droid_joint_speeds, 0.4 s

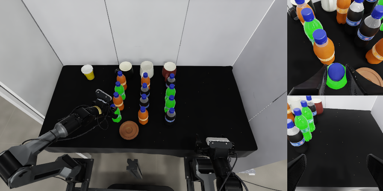R joints -1 -1 -30 -3 66 -1, 96 -319 199, 88 -5 -48, -3 -100 5, 99. L joints -38 67 -42 8 25 -9, 274 126 157, 58 -37 -73, -54 -84 -1, 29. Camera -126 -47 912, 52 2 -85, 0 -100 -2

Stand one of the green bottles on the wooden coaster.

[0.00, 0.00, 0.00, 0.00, 0.00, 0.00, 0.00, -0.30, -0.11, -0.23, 0.01, 0.34, -0.01, 0.88]
